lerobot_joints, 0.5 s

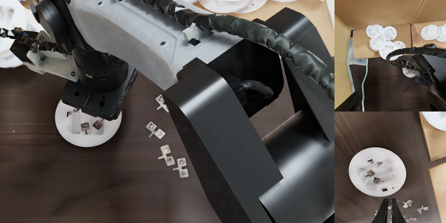R joints 37 110 78 -56 0 -31, 283 65 52, 2 1 -100, 93 -37 1, 9. L joints 12 77 99 -83 5 12, 279 197 324, 50 2 -87, 0 -100 -3, 93. Camera -1 -1 712, 38 -1 -93, 0 -100 1
{"right_j1.pos": 37.5, "right_j2.pos": 110.3, "right_j3.pos": 77.6, "right_j4.pos": -56.0, "right_j5.pos": 0.0, "right_j6.pos": -30.9, "right_grip.pos": 9, "left_j1.pos": 12.4, "left_j2.pos": 76.6, "left_j3.pos": 98.8, "left_j4.pos": -82.7, "left_j5.pos": 5.0, "left_j6.pos": 11.8, "left_grip.pos": 100}

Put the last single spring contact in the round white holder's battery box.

{"right_j1.pos": 40.0, "right_j2.pos": 117.6, "right_j3.pos": 83.1, "right_j4.pos": -56.0, "right_j5.pos": -0.2, "right_j6.pos": -4.6, "right_grip.pos": 5, "left_j1.pos": 12.4, "left_j2.pos": 76.6, "left_j3.pos": 98.8, "left_j4.pos": -82.7, "left_j5.pos": 5.0, "left_j6.pos": 11.8, "left_grip.pos": 100}
